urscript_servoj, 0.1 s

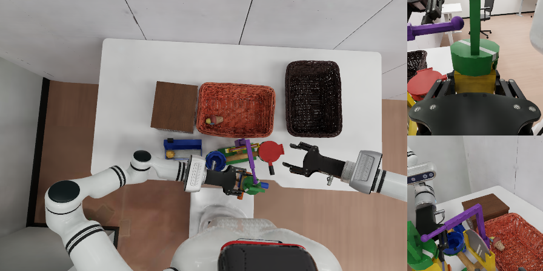R joints 11 44 55 109 147 -39 101, 281 -144 269, 24 78 -57, 92 -38 -13, 55. L joints -39 -76 -12 -84 -6 -49 145, 190 -17 223, -13 -96 -23, -99 15 -5, 44. Camera 275 115 955, 8 1 -100, 5 -100 -1
servoj([0.1853, 0.7689, 0.9626, 1.8977, 2.5642, -0.6890, 1.7643]) # right
rq_move(18) # right
servoj([-0.6787, -1.3228, -0.2095, -1.4732, -0.1001, -0.8555, 2.5349]) # left
rq_move(65) # left

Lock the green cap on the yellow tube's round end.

rq_move(16) # right
servoj([-0.6988, -1.3402, -0.2149, -1.4293, -0.1059, -0.8799, 2.5202]) # left
rq_move(255) # left
